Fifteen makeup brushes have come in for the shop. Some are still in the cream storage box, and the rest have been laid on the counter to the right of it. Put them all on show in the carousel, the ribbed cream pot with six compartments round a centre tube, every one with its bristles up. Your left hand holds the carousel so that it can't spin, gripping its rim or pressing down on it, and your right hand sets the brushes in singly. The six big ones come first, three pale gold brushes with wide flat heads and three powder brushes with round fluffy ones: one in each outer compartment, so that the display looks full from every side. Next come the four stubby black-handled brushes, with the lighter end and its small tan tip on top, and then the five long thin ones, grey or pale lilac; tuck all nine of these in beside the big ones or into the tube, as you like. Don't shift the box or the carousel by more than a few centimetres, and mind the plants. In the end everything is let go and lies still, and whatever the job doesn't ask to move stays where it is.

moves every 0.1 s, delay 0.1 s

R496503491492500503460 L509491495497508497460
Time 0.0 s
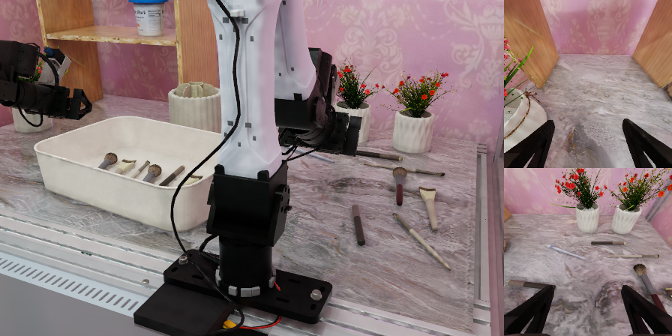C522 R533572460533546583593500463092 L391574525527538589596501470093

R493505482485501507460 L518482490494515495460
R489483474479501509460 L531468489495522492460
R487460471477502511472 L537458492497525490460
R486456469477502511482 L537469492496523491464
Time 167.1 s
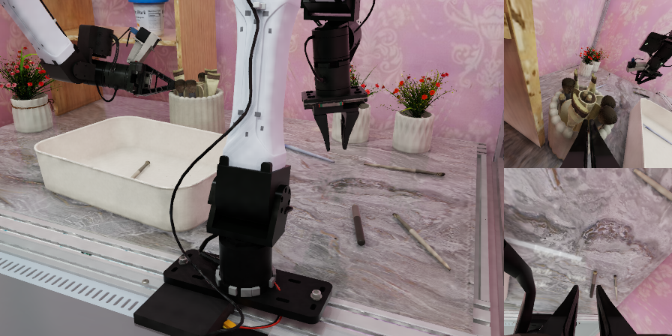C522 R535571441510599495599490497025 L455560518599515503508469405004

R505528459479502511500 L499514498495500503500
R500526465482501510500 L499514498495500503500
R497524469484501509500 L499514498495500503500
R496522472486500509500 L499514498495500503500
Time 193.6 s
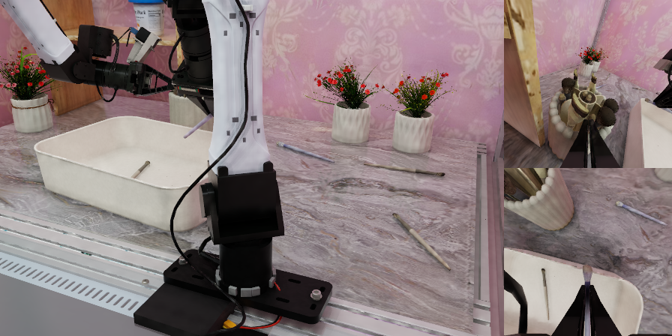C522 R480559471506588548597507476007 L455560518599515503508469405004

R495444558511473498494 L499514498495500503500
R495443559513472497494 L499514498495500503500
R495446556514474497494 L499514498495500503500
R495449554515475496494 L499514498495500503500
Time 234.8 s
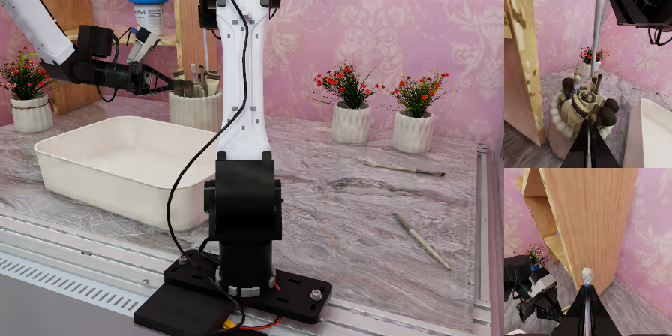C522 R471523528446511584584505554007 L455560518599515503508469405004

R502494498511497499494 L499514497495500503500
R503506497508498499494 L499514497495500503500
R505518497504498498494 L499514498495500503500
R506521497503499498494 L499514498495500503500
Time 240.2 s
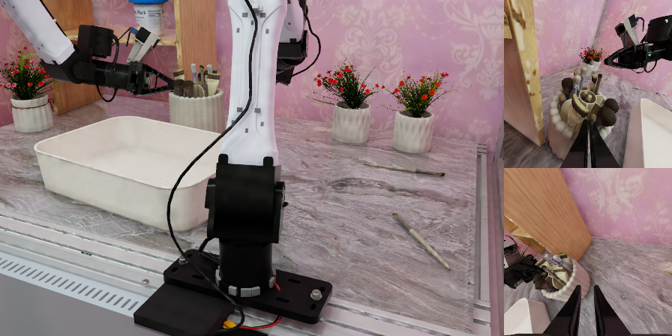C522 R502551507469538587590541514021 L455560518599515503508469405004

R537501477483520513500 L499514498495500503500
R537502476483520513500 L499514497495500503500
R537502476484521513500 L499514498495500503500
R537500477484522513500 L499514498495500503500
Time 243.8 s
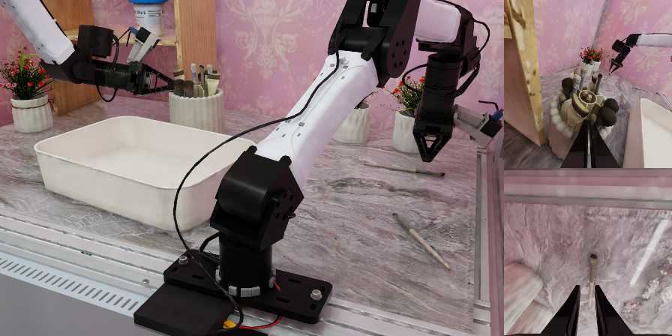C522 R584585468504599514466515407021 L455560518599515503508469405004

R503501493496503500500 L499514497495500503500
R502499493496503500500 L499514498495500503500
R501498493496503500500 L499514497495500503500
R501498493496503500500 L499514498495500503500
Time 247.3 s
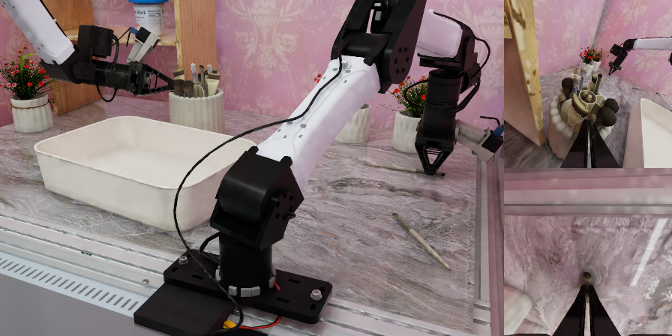C522 R585592467505599511462512408006 L455560518599515503508469405004

R495486496500497500495 L499514497495500503500
R492468493500494498495 L499514498495500503500
R481452493502488496495 L499514498495500503500
R471435493503482493495 L499514497495500503500
R464426500506477490495 L499514497495500503500
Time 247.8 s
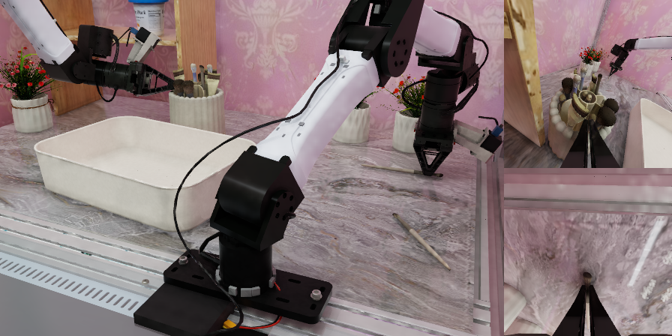C522 R581590463503600509468509406006 L455560518599515503508469405004

R475433508508481489495 L499514498495500503500
R473440512509480489495 L499514498495500503500
R471452510507480491495 L499514497495500503500
R465456507505478492495 L499514497495500503500
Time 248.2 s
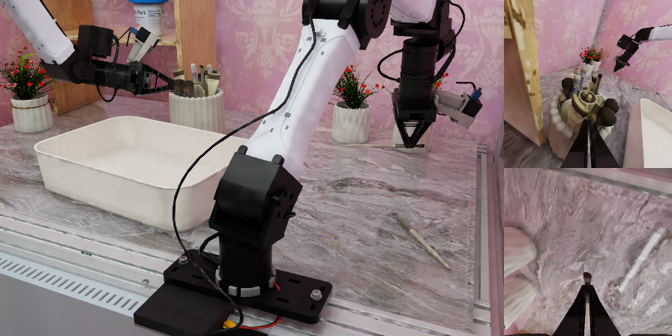C522 R570577465508598515489516402006 L455560518599515503508469405004

R464452510506477491495 L499514498495500503500
R463450514508476490495 L499514498495500503500
R461451514508476490495 L499514497495500503500
R462453513508476490495 L499514498495500503500
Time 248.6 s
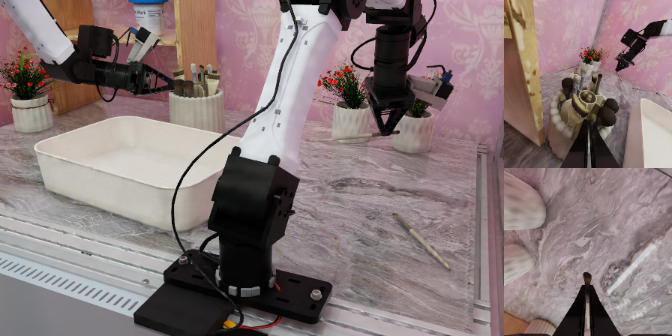C522 R558570469509597520512519403006 L455560518599515503508469405004

R463455513508476490495 L499514498495500503500
R462456513508476490495 L499514498495500503500
R462457513508476490495 L499514497495500503500
R461458513509476490495 L499514498495500503500
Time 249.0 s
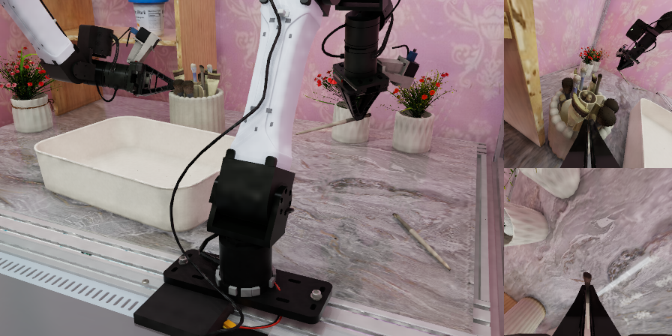C522 R546564473510596527536522409006 L455560518599515503508469405004

R461458514509475490495 L499514498495500503500
R461458514509475490495 L499514498495500503500
R461458514510476490495 L499514497495500503500
R461459513510476490495 L499514497495500503500
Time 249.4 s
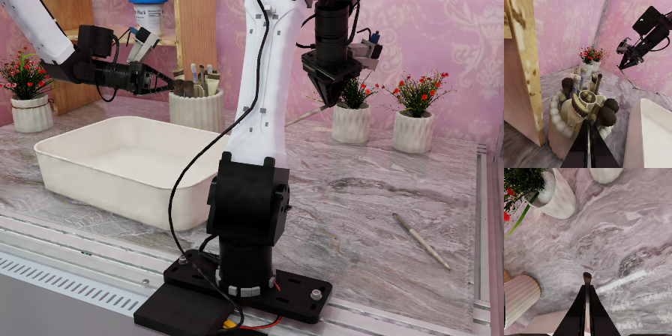C522 R533559478510594534558522422006 L455560518599515503508469405004

R461459513510476491495 L499514497495500503500
R461459514511476491495 L499514498495500503500
R461459514511476491495 L499514498495500503500
R460458514512476491495 L499514498495500503500
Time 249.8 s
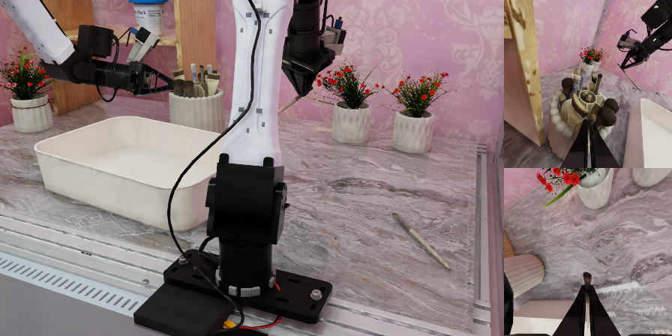C522 R521556482507592539574521437006 L455560518599515503508469405004

R460457514512476491495 L499514497495500503500
R460457515512477491495 L499514497495500503500
R460455515513477491495 L499514498495500503500
R460452517514477491495 L499514498495500503500
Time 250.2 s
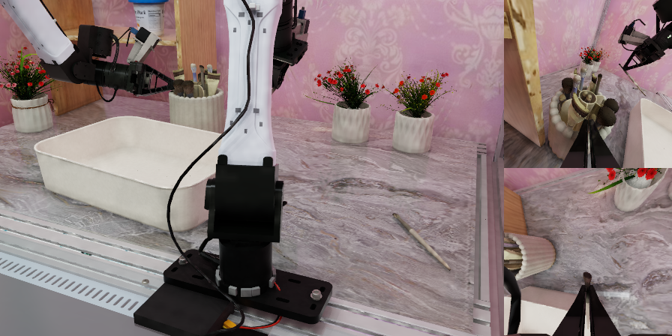C522 R507553487503589545590518459006 L455560518599515503508469405004

R461450519516477492495 L499514497495500503500
R461450519516478492495 L499514497495500503500
R460452519515478492495 L499514497495500503500
R459454519515479492495 L499514498495500503500
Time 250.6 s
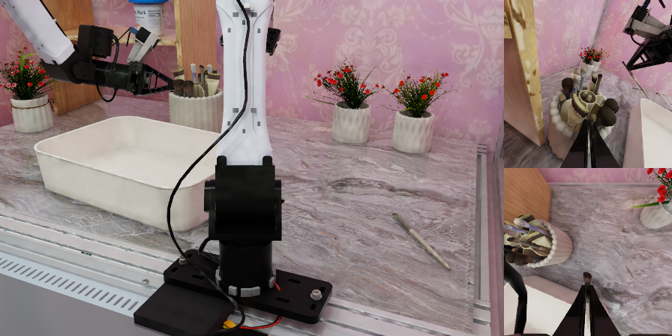C522 R494547492498585552597514482006 L455560518599515503508469405004

R459457520515479493495 L499514498495500503500
R462464518513480493495 L499514497495500503500
R473472514510485494495 L499514498495500503500
R477472512509487495495 L499514497495500503500
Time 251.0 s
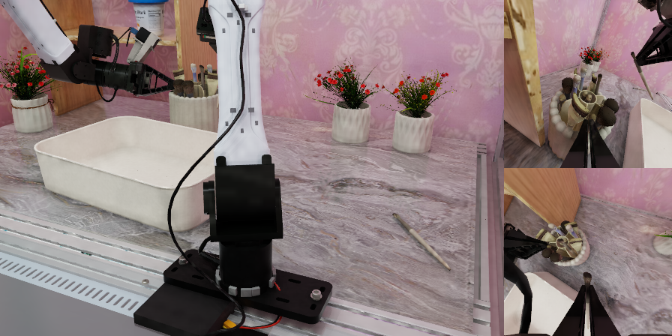C522 R482541497492581559600508502006 L455560518599515503508469405004

R480470511509489496495 L499514498495500503500
R479469510510489497495 L499514498495500503500
R480470508509490497495 L499514498495500503500
R485473506508492498495 L499514498495500503500
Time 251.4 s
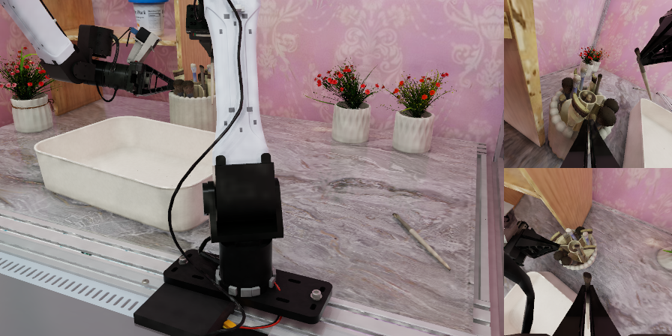C522 R476540499490579561599504512006 L455560518599515503508469405004

R487473506508494499495 L499514498495500503500
R489474505507495499495 L499514497495500503500
R488473506507495500495 L499514498495500503500
R487472506507494500495 L499514497495500503500
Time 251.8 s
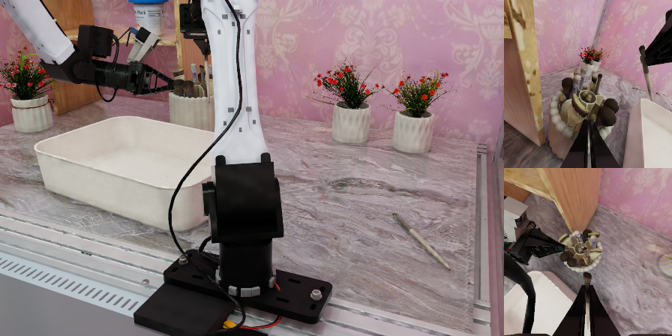C522 R474539500489578562599502515006 L455560518599515503508469405004

R488473505507494500495 L499514497495500503500
R489474503507495500495 L499514497495500503500
R491476502506496500495 L499514497495500503500
R493476502506497501495 L499514498495500503500
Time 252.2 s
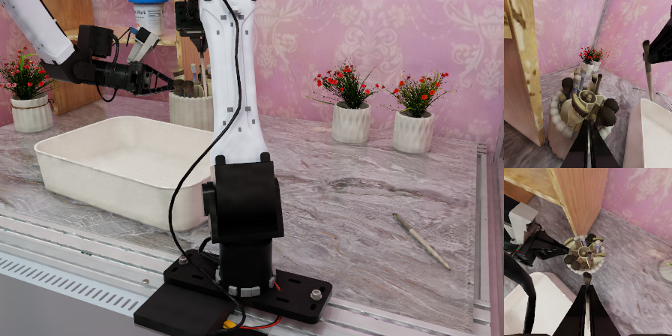C522 R471538502488577563598501519006 L455560518599515503508469405004

R495476502506497501495 L499514498495500503500
R496476502506497501495 L499514498495500503500
R496476502506497501495 L499514497495500503500
R496476502506498501495 L499514498495500503500
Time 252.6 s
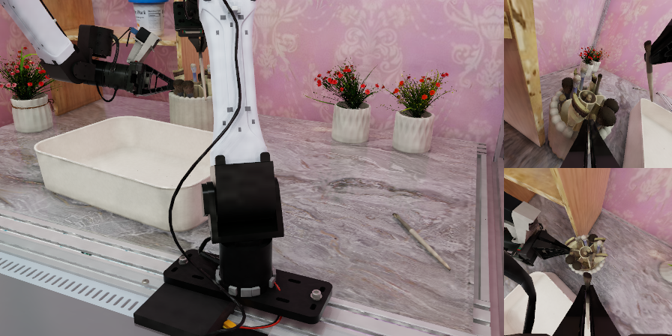C522 R471537502487577563598500519006 L455560518599515503508469405004

R496478501505498501495 L499514497495500503500
R497483500504498501495 L499514498495500503500
R498488498 L499514498495500503500
R499492497 L499514498495500503500
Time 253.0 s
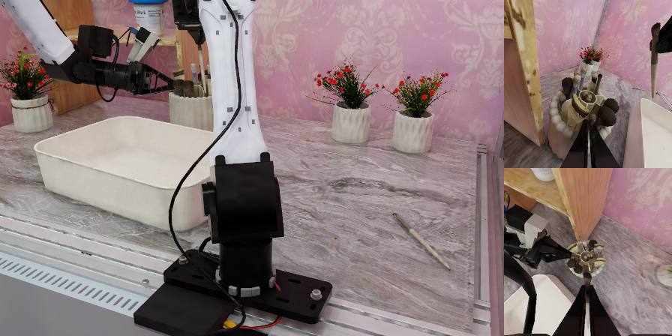C522 R470534503487575565598499520006 L455560518599515503508469405004

R499492497 L499514498495500503500
R499493498 L499514497495500503500
R499493498 L499514497495500503500
R499496498 L499514498495500503500
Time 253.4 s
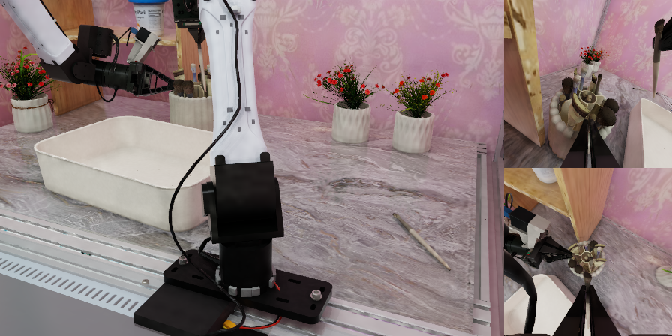C522 R470533503486574566598499521006 L455560518599515503508469405004

L499514498495500503500
L499514497495500503500
L499514497495500503500
R500502500 L499514498495500503500
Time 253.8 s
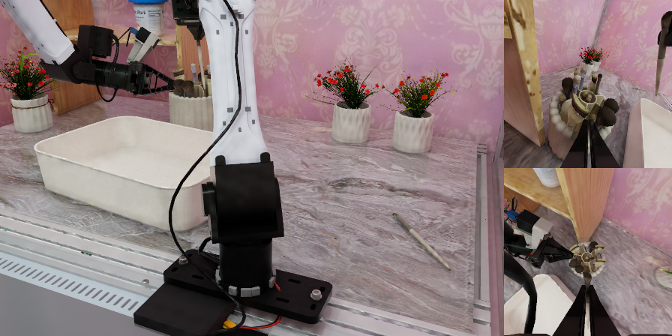C522 R470532502486573566598500521006 L455560518599515503508469405004

L499514498495500503500
L499514497495500503500
R501502500 L499514497495500503500
L499514497495500503500
L499514498495500503500
L499514498495500503500
R498493509507501502495 L499514498495500503500
R496483517516501503495 L499514497495500503500
R493477522523501505495 L499514498495500503500
R492470525528501506495 L499514497495500503500
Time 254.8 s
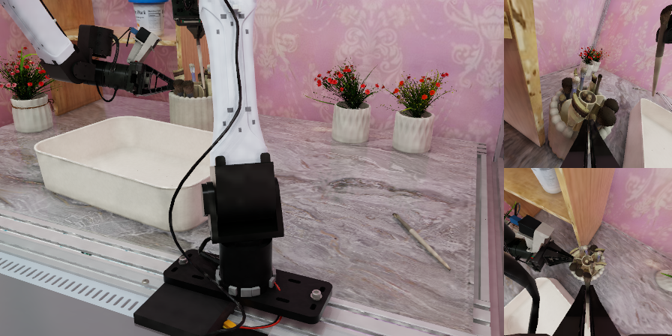C522 R469531504485568572598500521006 L454560518599515503508469405004

R491464528531501506495 L499514497495500503500
R491461529533501507495 L499514498495500503500
R491461529534501507495 L499514498495500503500
R491460527534501508495 L499514498495500503500
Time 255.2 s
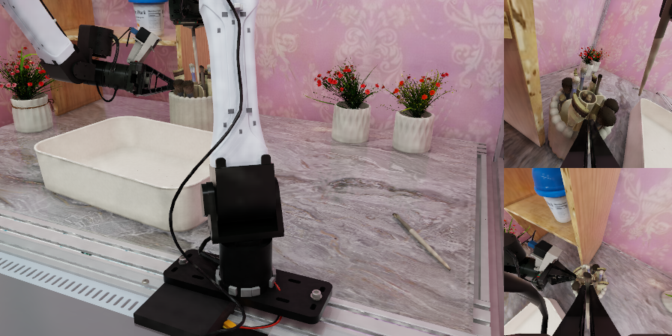C522 R466525511480546587597499522006 L454560518599515503508469405004

R491459526534502508495 L499514497495500503500
R492458525534502508495 L499514498495500503500
R492467525530502508495 L499514498495500503500
R492482526525502507495 L499514498495500503500
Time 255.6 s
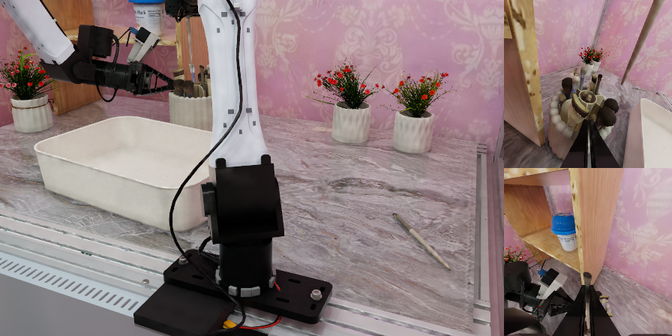C522 R463513517478516596597499523006 L454560518599515503508469405004

R494504523515502505495 L499514498495500503500
R496518518508502503495 L499514497495500503500
R499523511504502502495 L499514497495500503500
R500526507502502502495 L499514498495500503500
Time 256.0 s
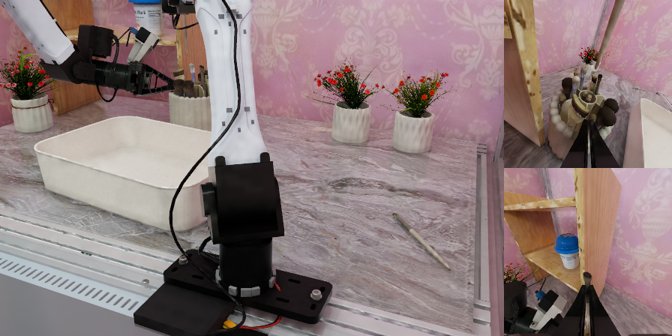C522 R461512522477502597597499523006 L454560518599515503508469405004

R501531506 L499514497495500503500
R501536506 L499514497495500503500
R501538506 L499514497495500503500
R501538506 L499514498495500503500
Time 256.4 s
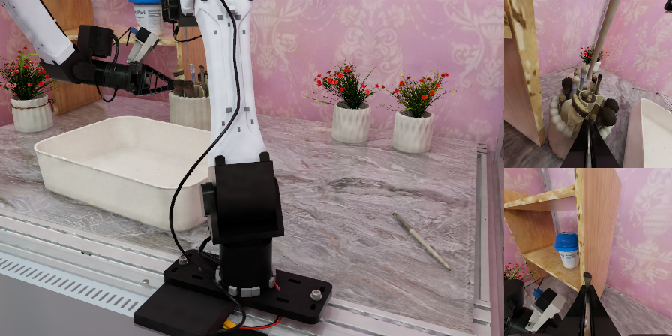C522 R461518522477501597597499523006 L454560518599515503508469405004

R501536506 L499514498495500503500
R501536505 L499514498495500503500
R501537504 L499514498495500503500
R501538504 L499514497495500503500
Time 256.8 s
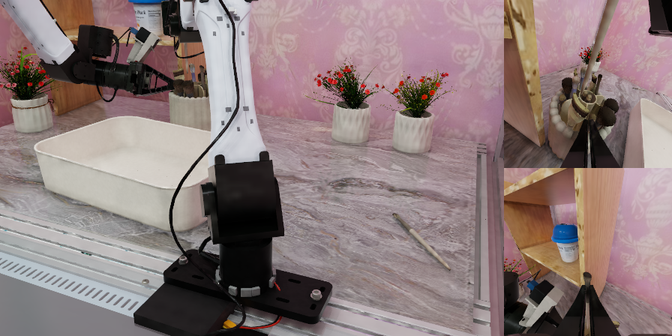C522 R461524522477501597597499523006 L454560518599515503508469405004

R501542504 L499514498495500503500
R501546504500502501495 L499514497495500503500
R502547503 L499514497495500503500
R502545503 L499514497495500503500
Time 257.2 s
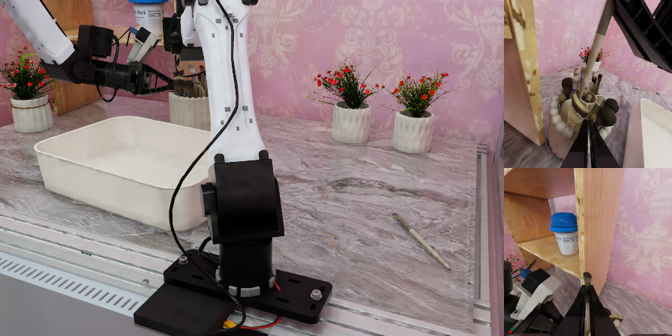C522 R460533523477501597597499523006 L454560518599515503508469405004

R502538502 L499514497495500503500
R502527502 L499514497495500503500
R502524501 L499514498495500503500
R502524501 L499514497495500503500
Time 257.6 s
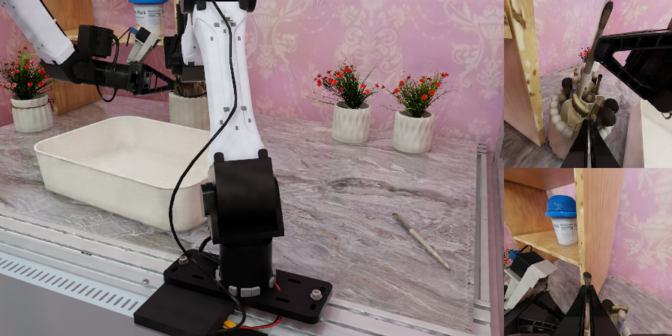C522 R460539523477500597597499523006 L454560518599515503508469405004

R502528501498502501495 L499514497495500503500
R502531501496502500495 L499514498495500503500
R502532501496502500495 L499514498495500503500
R502531501496502500495 L499514498495500503500
